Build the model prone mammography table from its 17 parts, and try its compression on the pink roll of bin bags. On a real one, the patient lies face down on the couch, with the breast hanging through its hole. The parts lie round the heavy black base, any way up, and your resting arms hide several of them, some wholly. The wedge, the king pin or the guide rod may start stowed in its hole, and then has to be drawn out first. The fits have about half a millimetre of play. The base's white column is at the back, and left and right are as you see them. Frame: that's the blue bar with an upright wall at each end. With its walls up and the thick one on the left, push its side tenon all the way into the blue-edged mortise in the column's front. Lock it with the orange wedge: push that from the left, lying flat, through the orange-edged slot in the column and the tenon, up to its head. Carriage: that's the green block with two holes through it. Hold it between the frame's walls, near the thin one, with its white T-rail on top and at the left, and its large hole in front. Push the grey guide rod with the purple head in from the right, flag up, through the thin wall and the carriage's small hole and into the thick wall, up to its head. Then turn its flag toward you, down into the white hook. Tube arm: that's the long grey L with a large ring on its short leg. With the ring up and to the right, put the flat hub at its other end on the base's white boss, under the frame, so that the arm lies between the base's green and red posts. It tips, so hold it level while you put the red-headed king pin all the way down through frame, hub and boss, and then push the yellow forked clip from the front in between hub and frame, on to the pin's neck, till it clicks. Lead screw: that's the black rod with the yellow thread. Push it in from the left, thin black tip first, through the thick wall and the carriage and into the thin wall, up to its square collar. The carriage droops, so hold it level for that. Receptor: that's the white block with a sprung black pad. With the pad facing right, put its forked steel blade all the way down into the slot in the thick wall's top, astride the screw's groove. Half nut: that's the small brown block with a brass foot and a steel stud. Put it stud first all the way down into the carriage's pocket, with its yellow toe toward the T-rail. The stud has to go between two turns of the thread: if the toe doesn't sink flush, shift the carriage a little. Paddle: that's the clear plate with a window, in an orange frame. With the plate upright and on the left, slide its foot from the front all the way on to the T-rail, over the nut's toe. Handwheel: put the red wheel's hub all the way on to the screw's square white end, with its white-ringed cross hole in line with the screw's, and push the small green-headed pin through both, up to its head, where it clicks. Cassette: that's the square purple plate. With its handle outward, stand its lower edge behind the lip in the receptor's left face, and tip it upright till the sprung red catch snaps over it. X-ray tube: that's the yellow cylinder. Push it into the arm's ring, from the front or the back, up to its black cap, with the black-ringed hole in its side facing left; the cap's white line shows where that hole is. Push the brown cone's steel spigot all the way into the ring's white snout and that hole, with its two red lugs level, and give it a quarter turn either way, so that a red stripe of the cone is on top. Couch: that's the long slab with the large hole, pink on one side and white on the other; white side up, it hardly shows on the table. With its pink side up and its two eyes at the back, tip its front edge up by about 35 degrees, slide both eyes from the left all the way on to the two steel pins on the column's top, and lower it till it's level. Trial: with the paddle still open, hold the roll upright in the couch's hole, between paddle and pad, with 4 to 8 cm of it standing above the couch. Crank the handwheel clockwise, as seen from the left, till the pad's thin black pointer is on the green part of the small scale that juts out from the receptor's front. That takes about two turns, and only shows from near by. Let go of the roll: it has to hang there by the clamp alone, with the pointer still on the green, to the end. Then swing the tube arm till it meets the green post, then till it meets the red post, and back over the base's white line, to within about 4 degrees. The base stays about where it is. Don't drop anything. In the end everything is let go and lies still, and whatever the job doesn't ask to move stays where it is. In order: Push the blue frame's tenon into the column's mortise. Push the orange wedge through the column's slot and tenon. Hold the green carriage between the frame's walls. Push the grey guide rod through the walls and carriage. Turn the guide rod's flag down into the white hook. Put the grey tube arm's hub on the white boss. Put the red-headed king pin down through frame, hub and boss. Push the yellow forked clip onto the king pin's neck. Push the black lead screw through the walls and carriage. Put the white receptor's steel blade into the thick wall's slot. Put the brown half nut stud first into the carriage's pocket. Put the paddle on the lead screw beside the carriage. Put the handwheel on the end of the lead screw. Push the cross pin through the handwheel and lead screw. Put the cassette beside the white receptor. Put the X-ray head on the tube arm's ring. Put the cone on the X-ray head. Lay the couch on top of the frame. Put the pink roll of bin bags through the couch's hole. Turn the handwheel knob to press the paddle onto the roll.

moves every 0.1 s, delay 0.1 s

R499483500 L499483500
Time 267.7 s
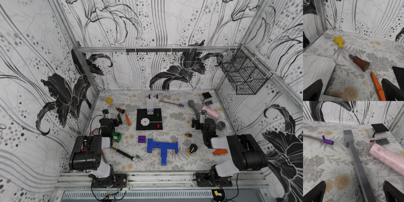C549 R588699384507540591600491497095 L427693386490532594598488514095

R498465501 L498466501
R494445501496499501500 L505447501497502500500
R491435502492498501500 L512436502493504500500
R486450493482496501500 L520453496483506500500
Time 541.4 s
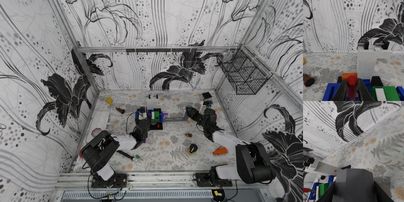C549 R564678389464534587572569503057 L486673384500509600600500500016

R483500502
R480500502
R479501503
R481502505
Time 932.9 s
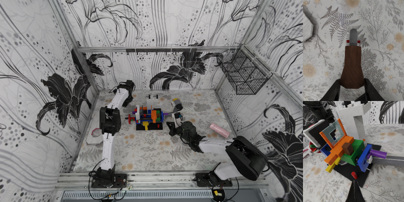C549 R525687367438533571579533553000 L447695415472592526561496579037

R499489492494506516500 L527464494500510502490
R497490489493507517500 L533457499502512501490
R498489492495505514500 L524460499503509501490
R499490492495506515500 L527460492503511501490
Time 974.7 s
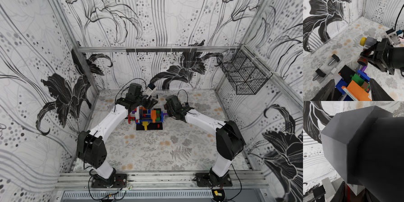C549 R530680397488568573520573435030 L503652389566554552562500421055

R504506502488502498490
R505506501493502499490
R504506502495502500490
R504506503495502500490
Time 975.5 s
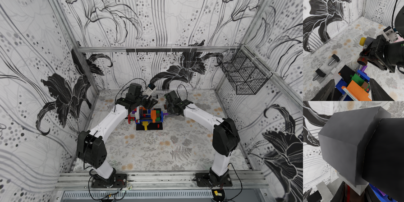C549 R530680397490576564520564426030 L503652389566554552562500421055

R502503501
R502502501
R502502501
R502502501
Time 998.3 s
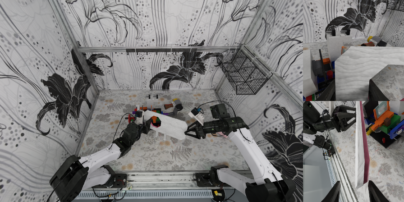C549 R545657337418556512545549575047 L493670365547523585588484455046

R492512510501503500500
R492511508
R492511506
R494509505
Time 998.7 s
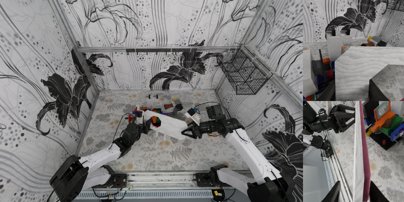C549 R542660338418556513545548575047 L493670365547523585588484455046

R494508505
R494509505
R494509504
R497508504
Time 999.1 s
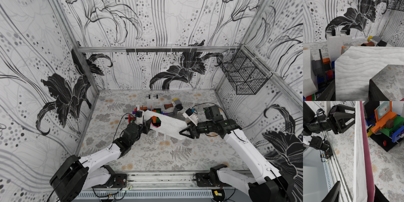C549 R539661339418556513545548575047 L493670365547523585588484455046

R499506504
R500506503500502500460
R500506502500501500460
R500506501500501500473
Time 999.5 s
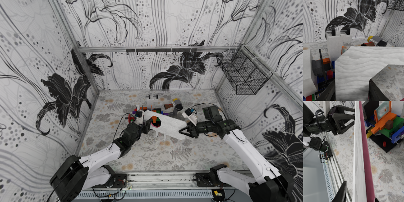C549 R539661340419556515546548575021 L493670365548523585588484455046

R499505500500500500487
R499504500500500500487
R499503500500499500487
R499502500
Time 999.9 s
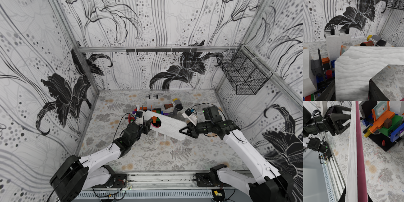C549 R539662340419556515547548574014 L493670365548524584588484455046

hold
hold
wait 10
L500498500500500499519
L500498500500500499519
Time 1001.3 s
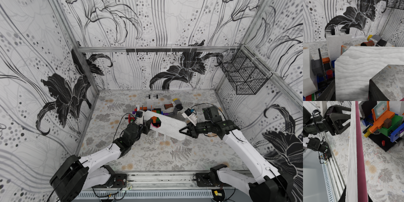C549 R539663340419556515547548574014 L493670365548524585588484455046

L500498500500500499518
R502497501 L499505499
R502496501 L498508498499501504500
R502496501 L498507498499501504500
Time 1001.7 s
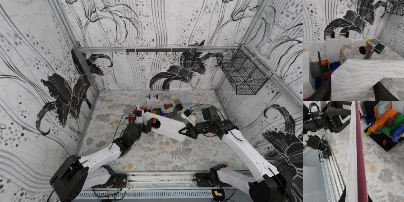C549 R538664340419557513546547575014 L493668365548521585587480455064

R502496501 L498508498499501504500
R502496501 L495507490499501504500
R501495501500502501490 L491506483499501505500
R501495501 L487504477499501504500
R501495501 L485505475498500504500
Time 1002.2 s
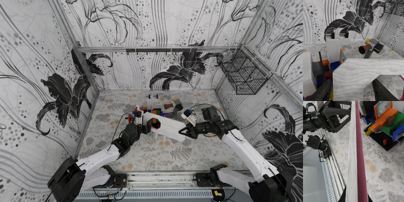C549 R538664340419557513546548575014 L493667364549520585587482454064

R500495502 L483507473498500505500
R500496502 L481508470498499506500
R500496502 L485504477503500506500
R500497502 L491501485508501506500
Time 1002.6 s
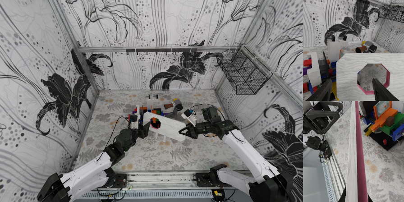C549 R538664339419557513546549574014 L489661355551516585586482452064

R500497502 L496501494511501506500
R500498502 L500496496515501505500
R500498502 L501484496518501503500
R500498502 L501476495521501501500
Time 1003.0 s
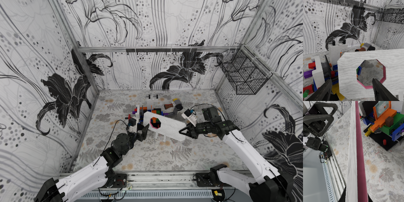C549 R539663340419557514547549574014 L488659351552507585585491449064

R497492508508498500490 L499482496516500500500
R495486514515495499490 L499491497510500500500
R494481519522493498490 L499498499505500501500
R493481521525492498490 L499502500
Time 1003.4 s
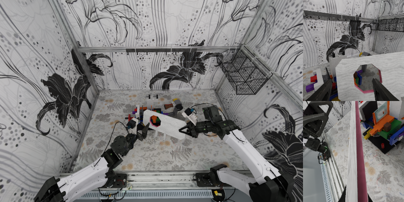C549 R538661341418556516546546576014 L488653350553495585585498447064

R493484522525492497490 L499506500
R492486522525492496490 L500508499
R491485523526491496490 L500508499
R489484524527491495490 L500506500
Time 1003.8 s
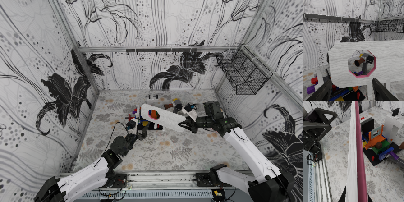C549 R537653348418551525541523588014 L488652350553493585585499447064

R488484525527491495490 L500503500
R487484526527490495490
R487485527527490495490
R486486528527490495490
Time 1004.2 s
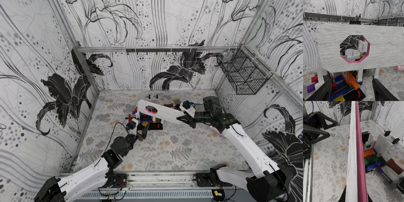C549 R535648354417548530535502594014 L488653350553493585585500447064

R485487528527490495490
R484487528527490495490
R484488529527490495490
R484489530527491495490
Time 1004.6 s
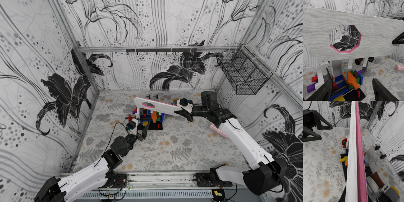C549 R532643362416543533526478594014 L488653350553493585585500447064

R483491531527491495490
R482491531527491495490
R482492531528491495490
R482493531528491495490
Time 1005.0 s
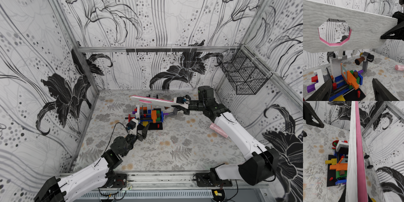C549 R527640371415538536516452586014 L488654350553493585585500447064

R482496531528491495490
R481497531528491495490
R482504531526492495490
R483508528524493495490
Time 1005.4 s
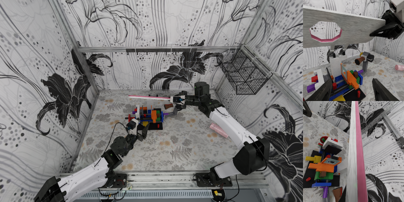C549 R524639381414533539507432573014 L488654350553494585585500447064

R485510525520494496490
R488511518514496497490
R491511512510497499490
R493511507506498500490
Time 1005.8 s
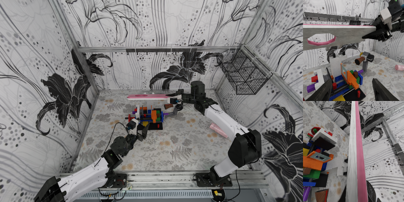C549 R521642388413530540501421561014 L488654350553494585585500447064

R494514505504498500490
R494521504
R495525504
R495526504
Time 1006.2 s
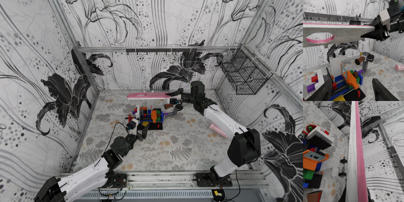C549 R520642389413526541501417556014 L488654350553494585585500447064

R496525504
R496521503
R496518502
R497516501
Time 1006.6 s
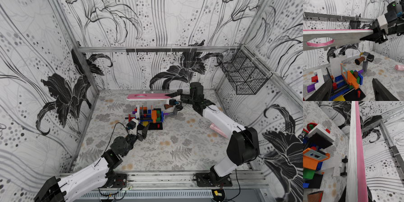C549 R520644390412526541501417556014 L488654350553494585585500447064

R497516501
R497515501497499498490
R497510500
R498503499
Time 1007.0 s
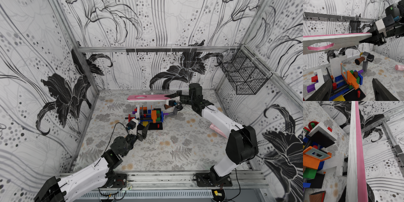C549 R520647391413527540500418557014 L488654350553494585585500447064

R499500498
R499500498
R499500498
R499500498
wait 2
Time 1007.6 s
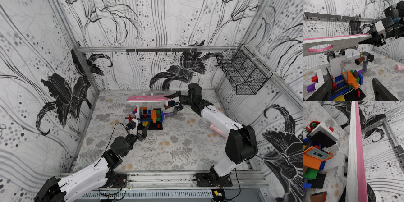C549 R519649390412528539499418557014 L488654350553494585585500447064

hold
R501498500
R501497500
R500497500
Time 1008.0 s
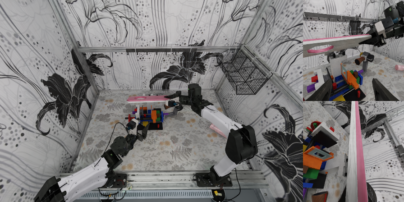C549 R519649390413529539499418558014 L488654350553494585585500447064

R499500501
R497503501501500501490
R498505502
R499507503
R500510504
R500511505
R500513506
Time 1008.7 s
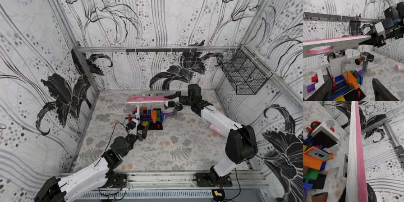C549 R519650390412528539499418557014 L488654350553494585585500447064

R500513506
R500513506
R501513506
R501510505
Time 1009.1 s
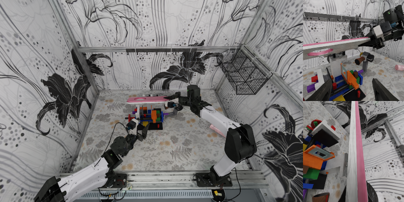C549 R519652391412528539499418557014 L488654350553494585585500447064

R501508504
R501507504
R501506504
R502506504
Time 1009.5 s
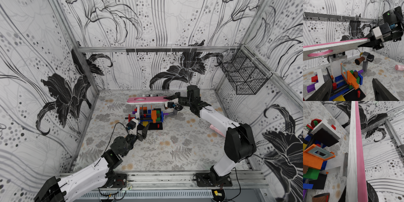C549 R519653391412528539499418557014 L488654350553494585585500447064

R502506503
R501504502
hold
hold
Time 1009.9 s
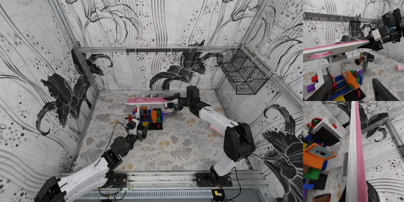C549 R518654392412528539499418557014 L488654350553494585585500447064

hold
R502500501
R505500502
R505500502
R504500501
R502501501
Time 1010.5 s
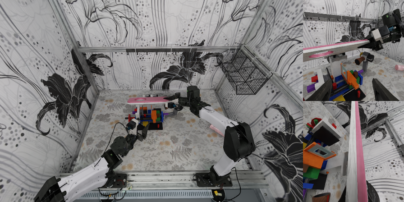C549 R519654392412528538499418557014 L488654350553494585585500447064

hold
R502501500
R502501500
R502501500
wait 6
R501500500
R503500500
R504500500
R505500500
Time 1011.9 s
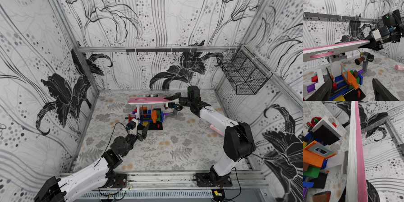C549 R520655392412528539499418557014 L488654350553494585585500447064

R506499499
R507499499
R507499500
R505499500
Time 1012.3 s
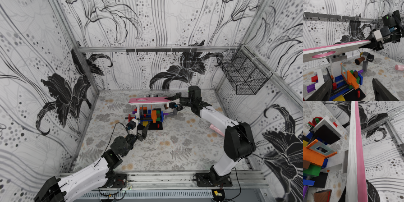C549 R521655392412528538499418557014 L488654350553494585585500447064

R504499500
R504499500
R503499500
R503499500
R503499500
R503499500
R503499500
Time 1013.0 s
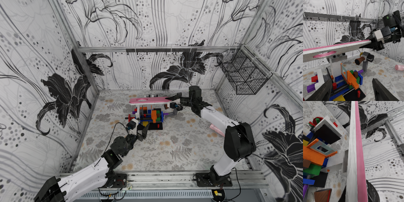C549 R522655392411527537499418557014 L488654350553494585585500447064

hold
hold
hold
hold
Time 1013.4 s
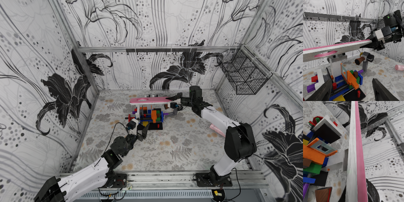C549 R522655392412528538499418557014 L488654350553494585585500447064

R502500501499501501490
R504500501499502501490
R507500501
R509500501
R509500502
R508500502
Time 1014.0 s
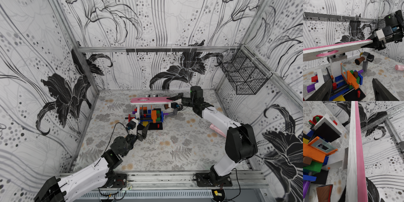C549 R524655392412528539500418557014 L488654350553494585585500447064

R508500502
R507501503500501500490
R508501504500502499490
R507501504
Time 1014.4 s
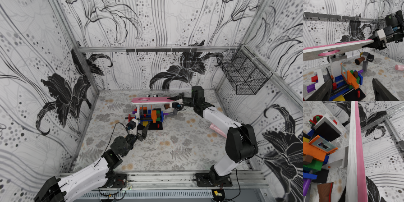C549 R525655392412528539500418558014 L488654350553494585585500447064

R507501504
R505501504
R504501504
R504501504
R504501504
R504501504
R504501503
R504501503
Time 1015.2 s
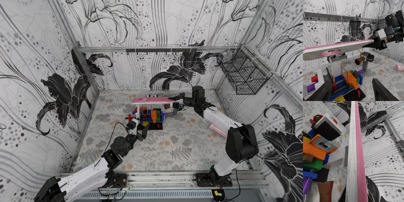C549 R526655392412528539500418558014 L488654350553494585585500447064

R504501503
R503501503
R503501503
R503501503
R503501503
R503501503
R503501503
R503501503
R503501503
R502504500505501500490
R502508497510500501490
R501512494516500501490
R500514493518500501490
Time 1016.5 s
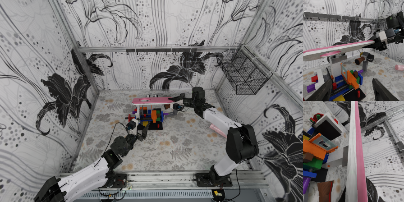C549 R526655391412526540500416555014 L488654350553494585585500447064

R499515494519501501490
R499515494520501501490
R499516495520501501490
R499516496520500501490
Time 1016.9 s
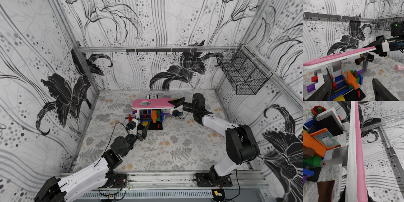C549 R526660389412516544500406535014 L488654350553494585585500447064

R499512498515500501490
R499511498514500501490
R499511498514500501490
R499510499513500501490
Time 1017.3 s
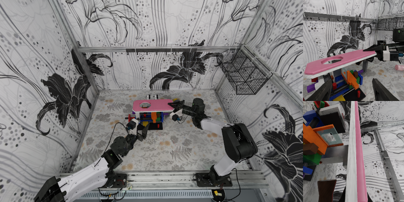C549 R526663388412509546501402521014 L488654350553494585585500447064

R499510499513500501490
R499510499513500501490
R499509499511501501490
R499508500511501501490
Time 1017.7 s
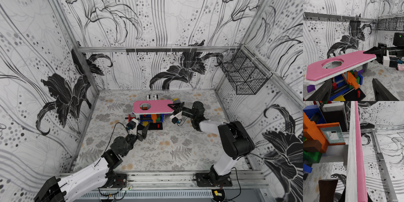C549 R526666388411504546501401510014 L488654350553494585585500447064

R499509500510501501490
R498507500509501501490
R499505500506501501490
R499503500504501501490
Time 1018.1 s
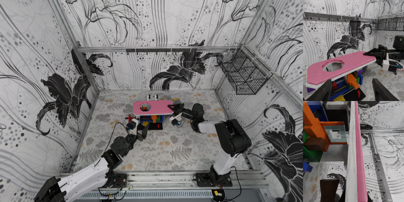C549 R526668387411501546501400503014 L488654350553494585585500447064

R499503500503501501490
R499503500503501501490
R499502500503501501490
R499502500
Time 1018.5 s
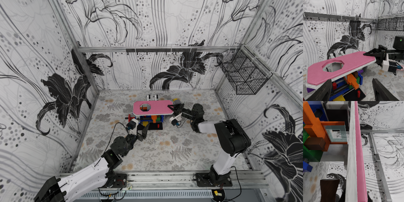C549 R526668387411500546501400502014 L488654350553494585585500447064

R499502500
hold
hold
hold
